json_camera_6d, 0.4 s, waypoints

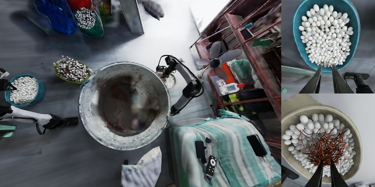R 242 -181 883, -18 26 95, 39 -87 32, 14. L -898 -30 577, -19 26 95, 96 -14 24, 23. Camera 850, 19 -26 -95
{"right": {"position": [0.242, -0.181, 0.883], "rotation": [-0.903, -0.425, -0.053, 0.389, -0.865, 0.316], "gripper": 0.014}, "left": {"position": [-0.898, -0.030, 0.577], "rotation": [-0.193, -0.955, 0.225, 0.962, -0.139, 0.236], "gripper": 0.023}}

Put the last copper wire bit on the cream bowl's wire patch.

{"right": {"position": [0.244, -0.185, 0.872], "rotation": [-0.903, -0.426, -0.054, 0.389, -0.866, 0.315], "gripper": 0.024}, "left": {"position": [-0.898, -0.030, 0.578], "rotation": [-0.192, -0.955, 0.224, 0.962, -0.138, 0.236], "gripper": 0.023}}
